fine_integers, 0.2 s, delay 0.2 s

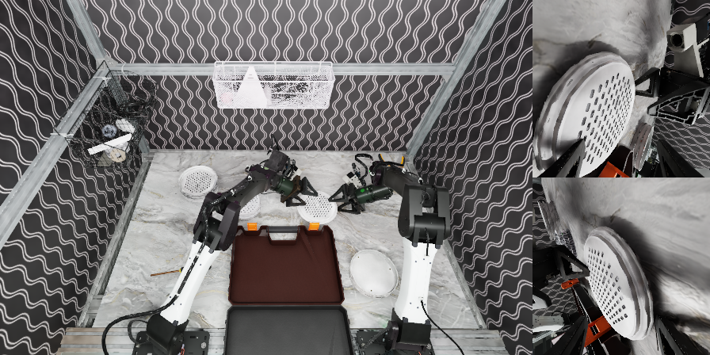R 446 -209 37, 5 80 -59, -6 -59 -81, 66. L 457 -105 61, -9 -85 -52, -2 -52 85, 70. Camera -123 48 879, 64 0 -77, 0 -100 0
44625,-20933,3736,-22016,926,-273,6556,45675,-10529,6125,21183,-792,-800,7032

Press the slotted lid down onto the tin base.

44507,-20939,4091,-24665,1314,-106,6612,46094,-5805,6596,21097,-816,-765,7040
